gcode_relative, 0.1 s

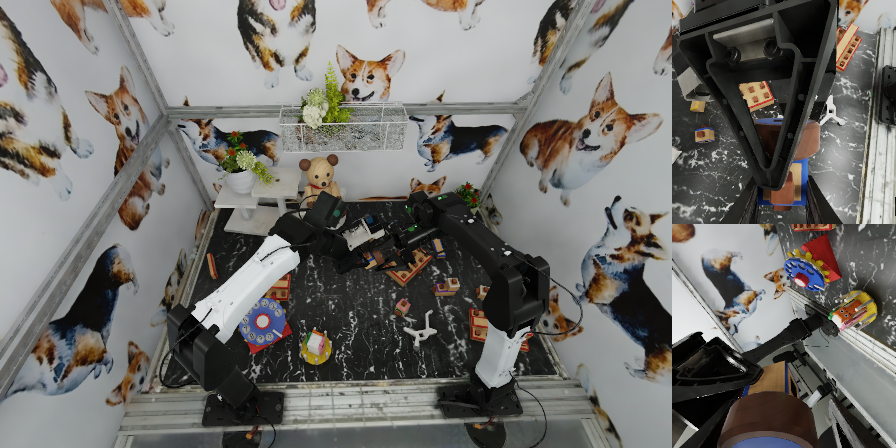R 278 -39 272, -32 89 -34, -28 -42 -86, 68. L 275 -6 282, 17 -67 -72, -96 -29 4, 31. Camera -130 71 884, 65 -2 -76, -3 -100 0

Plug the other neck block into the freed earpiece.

T1 G91 G1 X6.9 Y-6.9 Z-5.3 A-1.2 B-2.7 C-0.3 S61.4
T2 G91 G1 X-0.8 Y-0.8 Z0.2 A-0.1 B0.0 C-0.2 S0.0
